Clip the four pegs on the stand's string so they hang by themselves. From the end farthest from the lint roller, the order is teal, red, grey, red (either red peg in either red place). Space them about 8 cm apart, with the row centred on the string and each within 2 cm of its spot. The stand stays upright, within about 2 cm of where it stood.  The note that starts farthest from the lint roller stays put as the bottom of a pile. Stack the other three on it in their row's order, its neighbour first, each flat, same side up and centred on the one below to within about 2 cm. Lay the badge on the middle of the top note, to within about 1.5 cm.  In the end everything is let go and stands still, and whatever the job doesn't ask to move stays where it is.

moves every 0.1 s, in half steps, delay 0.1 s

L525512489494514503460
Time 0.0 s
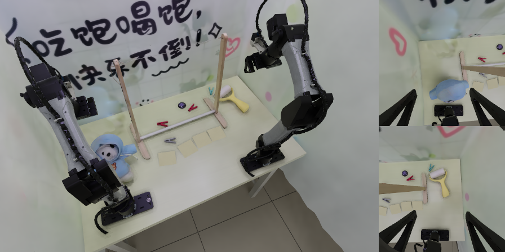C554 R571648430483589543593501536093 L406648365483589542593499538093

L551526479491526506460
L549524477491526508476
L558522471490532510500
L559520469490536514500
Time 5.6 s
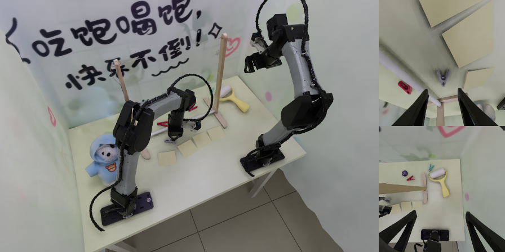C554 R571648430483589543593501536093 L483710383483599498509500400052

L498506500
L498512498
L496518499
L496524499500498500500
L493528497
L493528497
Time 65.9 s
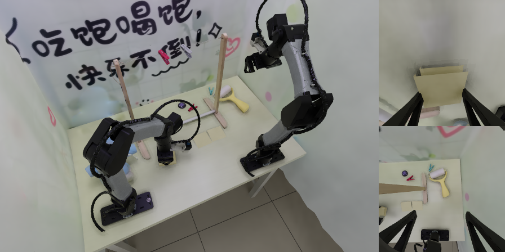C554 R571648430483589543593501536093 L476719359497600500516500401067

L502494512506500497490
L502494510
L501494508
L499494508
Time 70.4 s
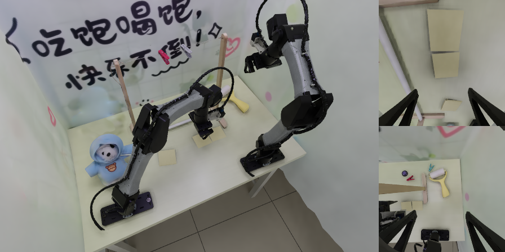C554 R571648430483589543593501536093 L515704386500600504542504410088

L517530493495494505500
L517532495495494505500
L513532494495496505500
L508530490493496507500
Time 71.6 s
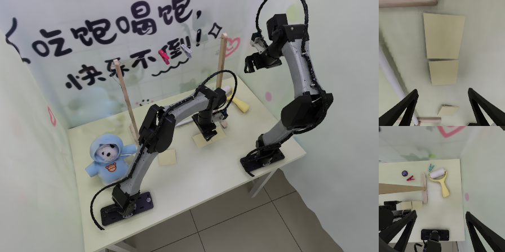C554 R571648430483589543593501536093 L518708386498600502545503411088

hold
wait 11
L498520500500496500500
L498536500
L498538500502494498500
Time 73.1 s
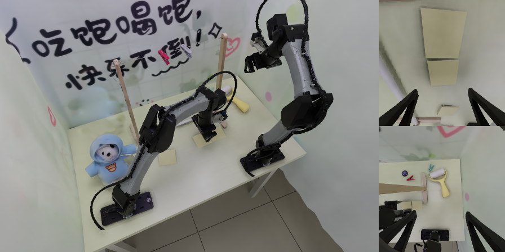C554 R571648430483589543593501536093 L518710385496600501546502411088

L503536508504494497500
L508530513505496495500
L511526514505496495500
L508528511503498495500
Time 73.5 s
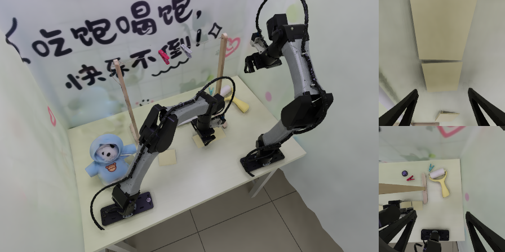C554 R571648430483589543593501536093 L517716385496600500547502412088

L505528507
L505530507
L503526508
L503528508
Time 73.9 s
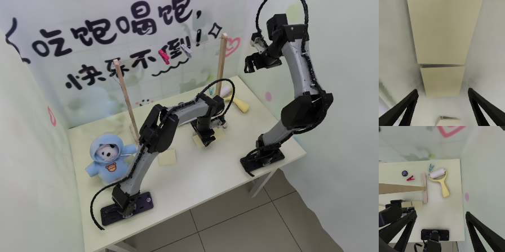C554 R571648430483589543593501536093 L517718385497600501547503412088

L503532506
L501530504
L501524504
L501522504
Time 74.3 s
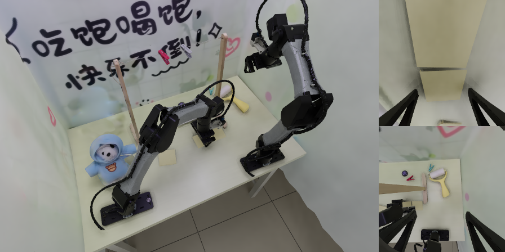C554 R571648430483589543593501536093 L518720385497600502547503412088

L501520504
L500520502
L500520502
L498518502
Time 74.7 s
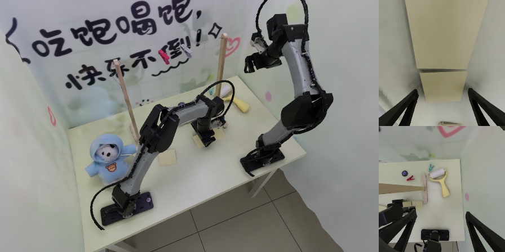C554 R571648430483589543593501536093 L518721386497600502547503412088

L498510500
L498510498
L498510498498498502467
L497510496498498502467
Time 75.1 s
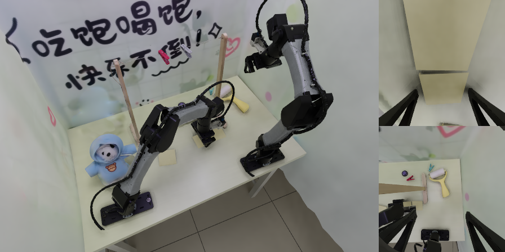C554 R571648430483589543593501536093 L518721386498600502547503412081

L498510498498498502482
L496510501500500502489
L496510501500500502489
L496510501500500502489
L496492501
L498474502
L494442501500502502490
L492410501502506500490
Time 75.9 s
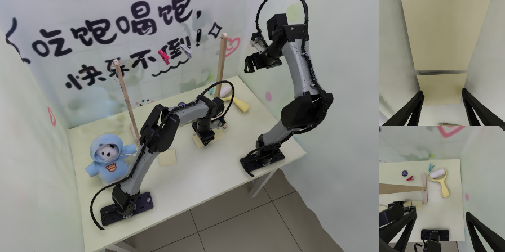C554 R571648430483589543593501536093 L518720385497600501548502412067

L466388494504516497490
L438376481503526495490
L415394469503528495490
L410418463503528495490
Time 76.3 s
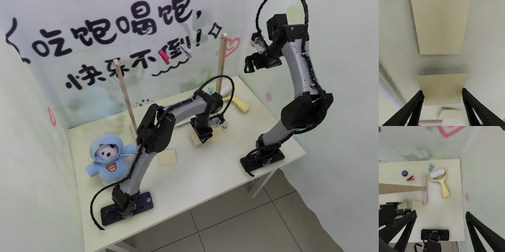C554 R571648430483589543593501536093 L513711384496600500542502409067

L431448468503524495490
L441474466503522495490
L445482465507520495490
L452476470509516492490
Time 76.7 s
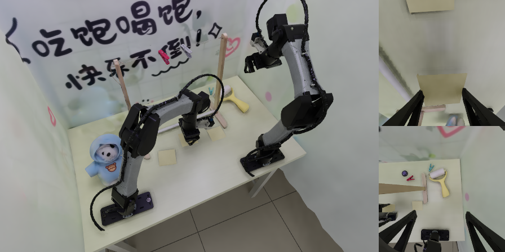C554 R571648430483589543593501536093 L499707376494600497534499406067

L453470474512516490490
L453470476516516487490
L453474474514516489490
L451482474512518490490
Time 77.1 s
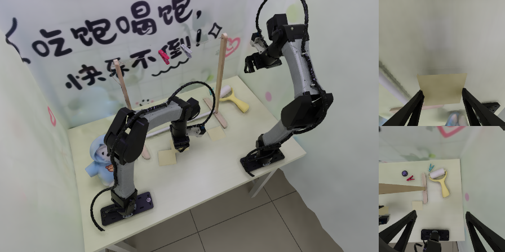C554 R571648430483589543593501536093 L488708367495600497527499404067

L454490480512518490490
L454496480511518492490
L465504486509514492490
L481506497511512492490
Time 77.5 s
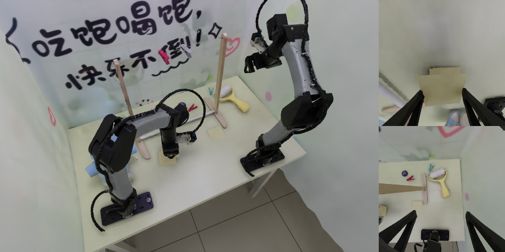C554 R571648430483589543593501536093 L480711362495600498522499403067

L488508502509510492490
L493504505509508494490
L498494511511508492490
L502492512511506492490
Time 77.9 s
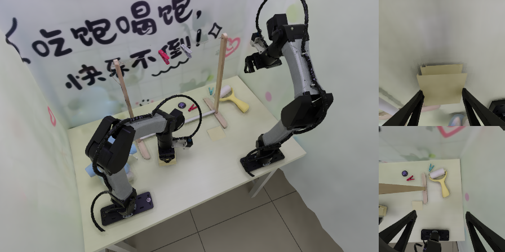C554 R571648430483589543593501536093 L477715360495600498519499402067

L502492512511504492490
L504494511509504494490
L504492511509502494490
L506494511509502494490
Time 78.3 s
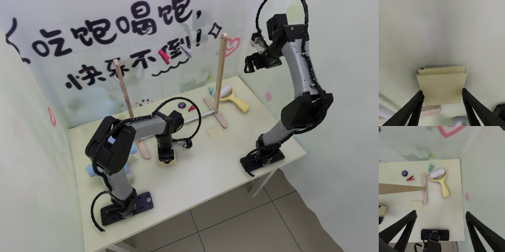C554 R571648430483589543593501536093 L476718360496600499518500402067

L504496509507502495490
L503494508505502495490
L503492508505502495490
L503490506506502497490
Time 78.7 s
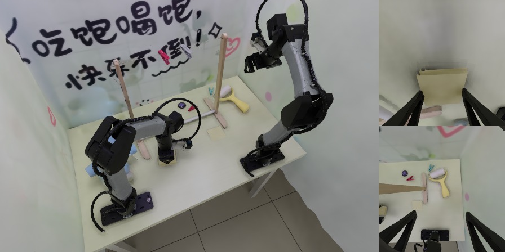C554 R571648430483589543593501536093 L477718360496600500518501402067

L501490506504502497490
L501490504
L503490506
L503492506504502497490
L503492506
L503492506
L501492504
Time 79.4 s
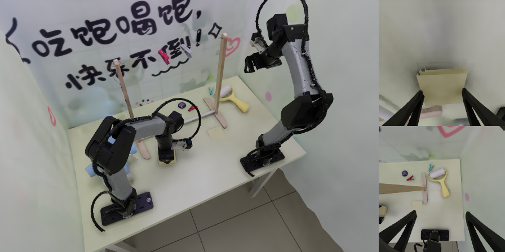C554 R571648430483589543593501536093 L477718361497600501517501401067

L501492504
L500494500
hold
hold
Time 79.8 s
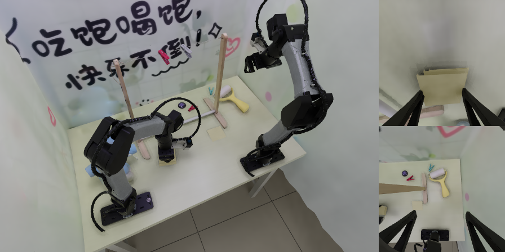C554 R571648430483589543593501536093 L477717362498600503517503401067

hold
L500498498500500500516
L500500498500500500516
L500500498500500500513
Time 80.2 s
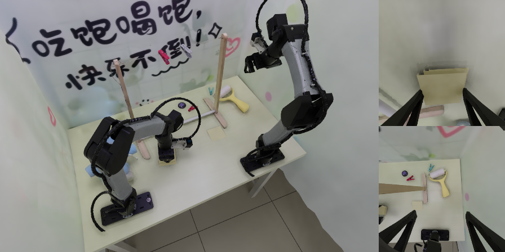C554 R571648430483589543593501536093 L477717362498600503517503401075

hold
hold
hold
L500478498
L500456498
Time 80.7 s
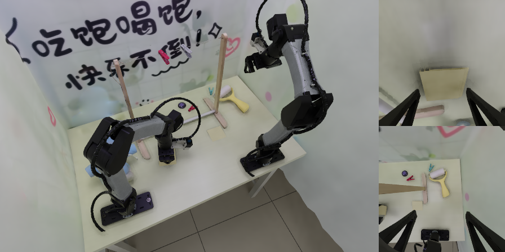C554 R571648430483589543593501536093 L477717362498600503517503401082

L521444513501498496500
L544438531503496491500
L564456541502492487500
L578478539499490486500
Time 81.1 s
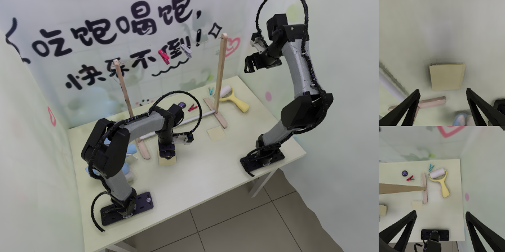C554 R571648430483589543593501536093 L480709365500600506518505402082

L577500531496490489500
L579506532496490489507
L584500540498488486507
L587496545499488484500
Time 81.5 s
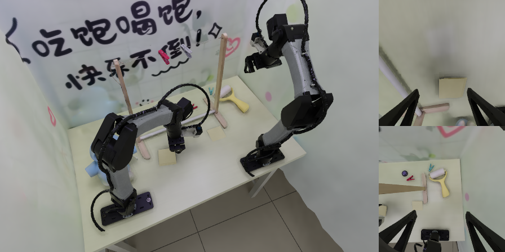C554 R571648430483589543593501536093 L490706371505600506521505402086

L592500546499488484500
L591506544499488484500
L589510543499488484500
L591512542501488484500
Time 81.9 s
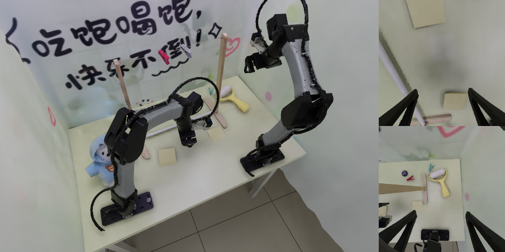C554 R571648430483589543593501536093 L502705378511599508526504404088

L594510546501486484500
L596510548503488481500
L596506548503488481500
L587504543503488481500
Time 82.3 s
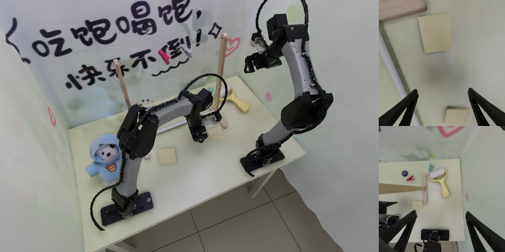C554 R571648430483589543593501536093 L514705384517598510531504405088

L580502540503490483500
L571504532501490486500
L553508523500494488500
L546514518500494490500
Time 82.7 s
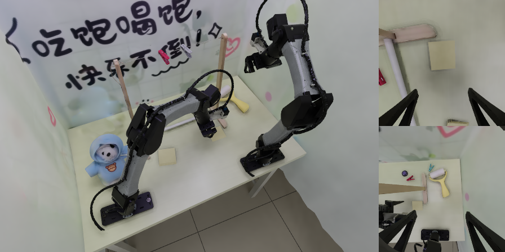C554 R571648430483589543593501536093 L524704390522597513536504407088

L541520515499496492500
L544520518501496492500
L544520518503498491500
L542520517503498491500
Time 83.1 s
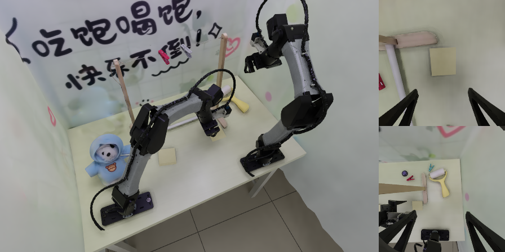C554 R571648430483589543593501536093 L527705391524596513538503407088

L542518517503498491500
L542518519502498489500
L540516519503498491500
L535516516501498492500
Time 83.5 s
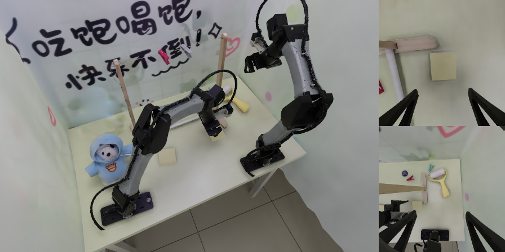C554 R571648430483589543593501536093 L530706392525596514539503408088

L531514513501498494500
L526514509501500494500
L524514508
L524512508
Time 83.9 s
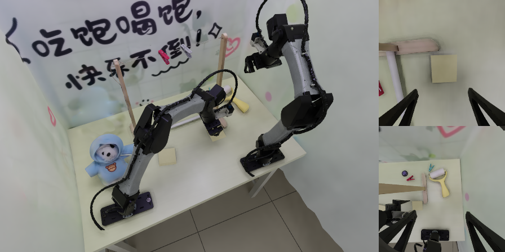C554 R571648430483589543593501536093 L531706393526596514540503408088

L524514508
L521512506
L515508505
L509500503
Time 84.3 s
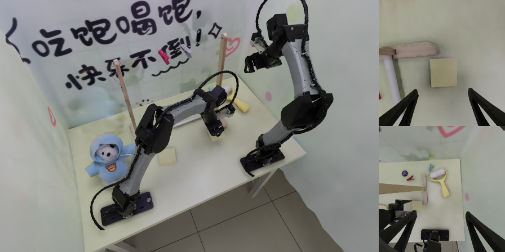C554 R571648430483589543593501536093 L533708394527595514539502408088

L505496503
L500496502
hold
hold
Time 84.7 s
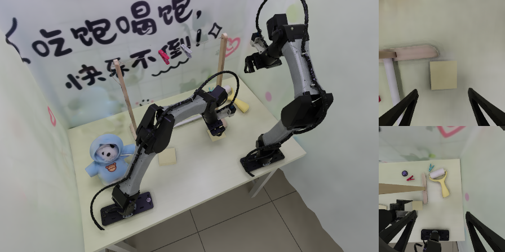C554 R571648430483589543593501536093 L534708394528595515539503408088

hold
L502522502
L507538505500498500500
L507544505
L504554499
L499554494
L499550494
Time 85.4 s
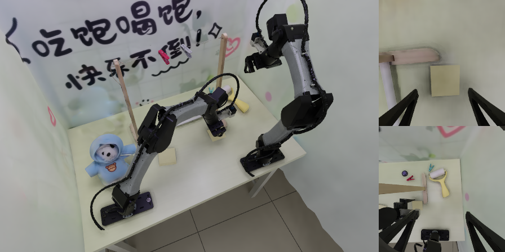C554 R571648430483589543593501536093 L536712396529594516540503408088

L499546496
L499540496
L497538496
L495534495
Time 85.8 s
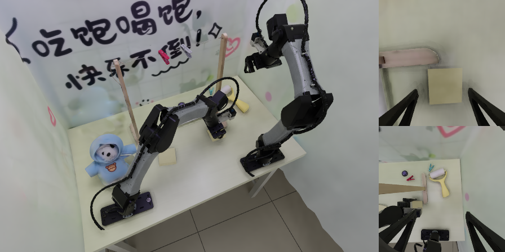C554 R571648430483589543593501536093 L536716396530594516540503408088

L495536493
L495538493497500505500
L494534491497500505500
L492530491497500505500
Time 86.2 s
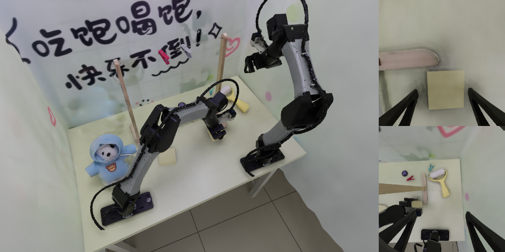C554 R571648430483589543593501536093 L537718396530594516540503408088

L492524491497500505500
L492520491497500505500
L492520491497500505500
L490520492497500505500
L490520492497500505500
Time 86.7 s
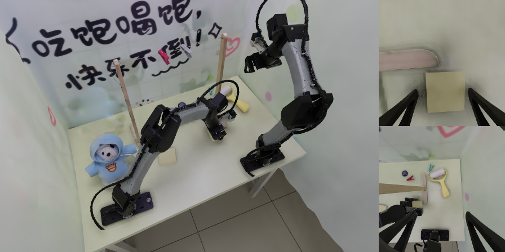C554 R571648430483589543593501536093 L537719396530594516540503408088

L493514495
L493514495
L493512495
L493512495499500504466
L493514495499500504466
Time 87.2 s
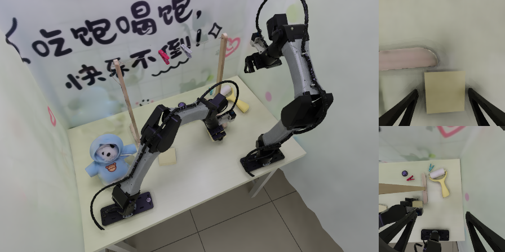C554 R571648430483589543593501536093 L537720396530594515540502408081

L493512497499498504482
L492512499499498504490
L492510499499498504490
L492510499499498504490
L494492501
L497474505
L491444504501500504490
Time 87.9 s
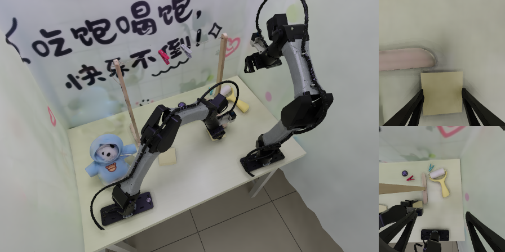C554 R571648430483589543593501536093 L537720395530594515540501408066

L485412505500502502490
L462380501502508498490
L443354498505514493490
L449368499506512491490
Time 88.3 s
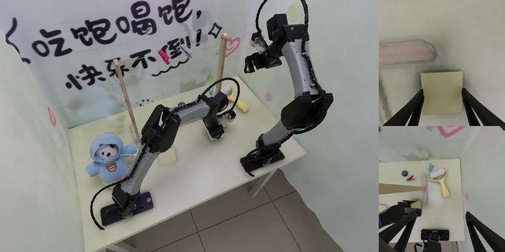C554 R571648430483589543593501536093 L534717394525596511539501408066

L441384490508512488490
L437418475504514489490
L428442462499516492490
L432450463502516489490
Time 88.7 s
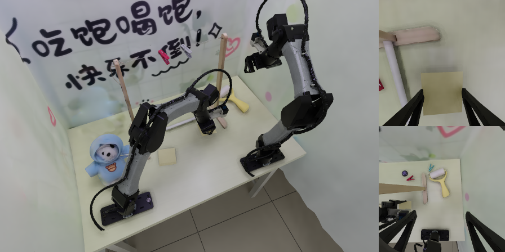C554 R571648430483589543593501536093 L522707392524596510536501407066

L435450467506514487490
L450450470508514486490
L456450471511514484490
L457452473513514483490
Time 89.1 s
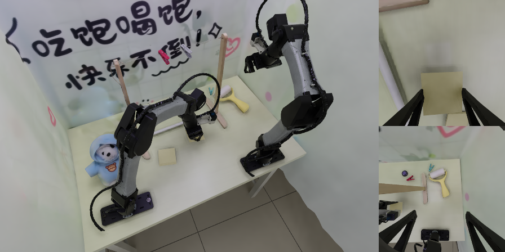C554 R571648430483589543593501536093 L509708384523597505532498405066

L459456473511512484490
L455454476513512483490
L453454474515512481490
L457456475513512483490
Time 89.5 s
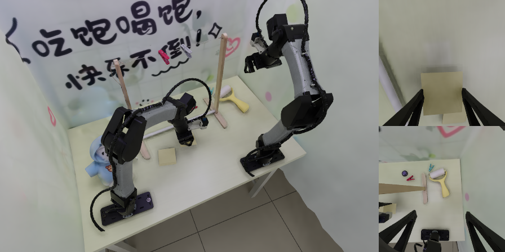C554 R571648430483589543593501536093 L499709377524597504528498404066

L455456474513514483490
L457460473515514483490
L459464473514514485490
L456470469512514486490
